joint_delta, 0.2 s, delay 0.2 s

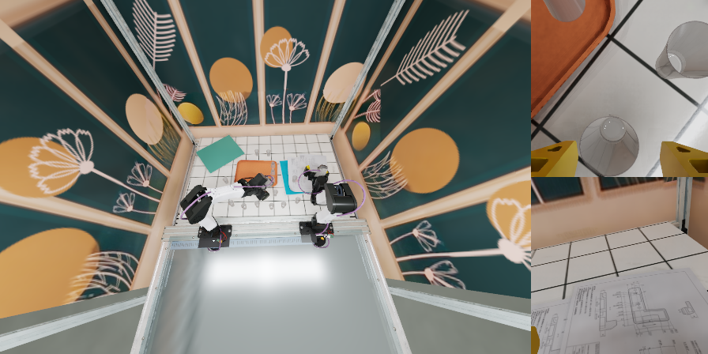R joints 0 90 10 73 7 8, 355 -344 115, 98 -18 -13, -19 -97 -12, 93. L joints -53 92 55 -24 0 -1, 223 3 65, 29 -38 -88, -80 -60 0, 46. Camera -167 -11 946, 49 0 -87, -3 -100 -2

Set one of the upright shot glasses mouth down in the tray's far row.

L504534516499490487499
